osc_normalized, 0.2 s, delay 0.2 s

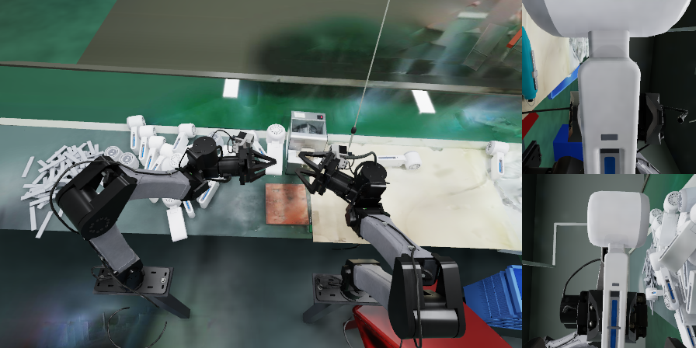R 274 -151 227, 51 86 0, 0 0 -100, 76. L 271 -68 221, 12 -99 -1, 2 -1 100, 21. Camera -173 -40 851, 55 0 -84, 4 -100 2

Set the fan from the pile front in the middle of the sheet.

[0.088, 0.153, -0.019, -0.002, 0.032, 0.018, -0.65, 0.000, 0.000, 0.000, 0.000, 0.000, 0.000, 1.00]
